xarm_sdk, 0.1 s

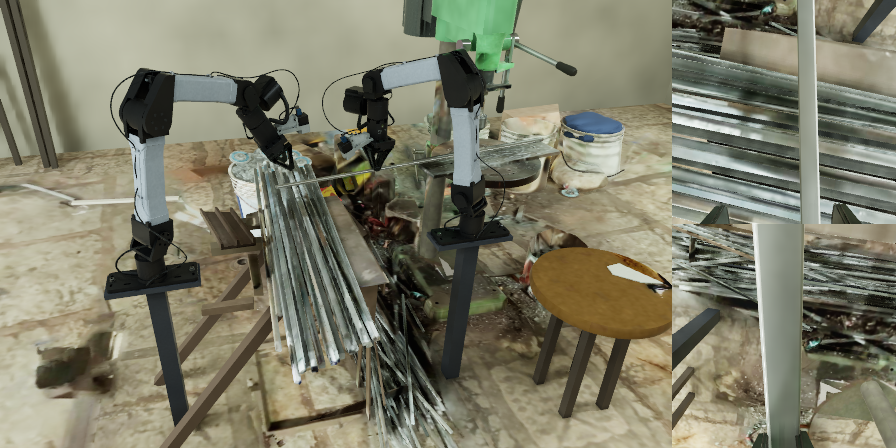R 244 -216 55, -5 1 -100, 98 17 -5, 13. L 217 43 106, 8 -51 -86, -99 -16 0, 51. Camera -1092 251 686, 84 -22 -50, -25 -97 0
right.set_servo_cartesian([243.5, -216.1, 55.2, -177.3, -0.8, 99.9])
right.set_gripper_position(120)
left.set_servo_cartesian([217.2, 43.1, 106.3, 179.7, -30.8, -80.4])
left.set_gripper_position(469)

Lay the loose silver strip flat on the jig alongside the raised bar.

right.set_servo_cartesian([252.1, -221.4, 62.9, -179.6, 0.2, 98.9])
right.set_gripper_position(0)
left.set_servo_cartesian([216.5, 41.9, 107.1, 179.6, -31.0, -80.8])
left.set_gripper_position(461)
